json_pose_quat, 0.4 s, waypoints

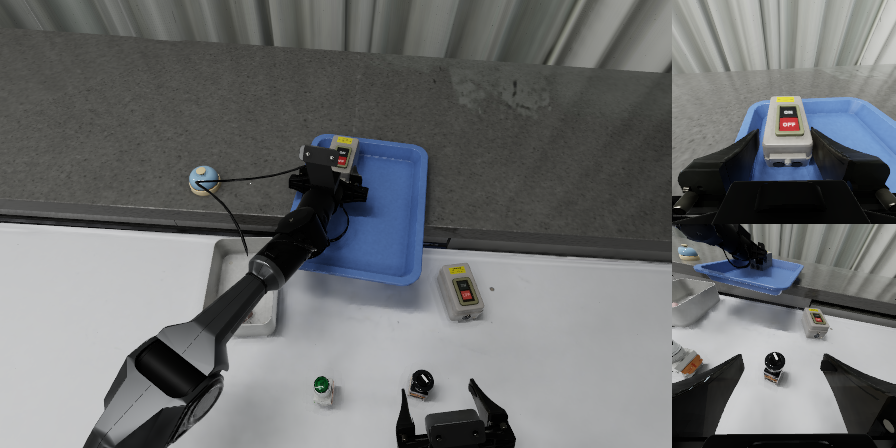R 240 -179 103, 90 6 -43, 11 -99 10, 90. L 641 -23 138, 93 -18 -32, -20 -98 -2, 65. Camera 119 -33 689, 58 1 -82, 2 -100 0
{"right": {"position": [0.240, -0.179, 0.103], "rotation": [0.010, 0.843, 0.075, 0.533], "gripper": 0.090}, "left": {"position": [0.641, -0.023, 0.138], "rotation": [0.051, 0.808, -0.086, 0.581], "gripper": 0.065}}

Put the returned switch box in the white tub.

{"right": {"position": [0.241, -0.177, 0.105], "rotation": [0.005, 0.841, 0.073, 0.536]}, "left": {"position": [0.641, -0.019, 0.169], "rotation": [0.052, 0.795, -0.077, 0.599], "gripper": 0.054}}
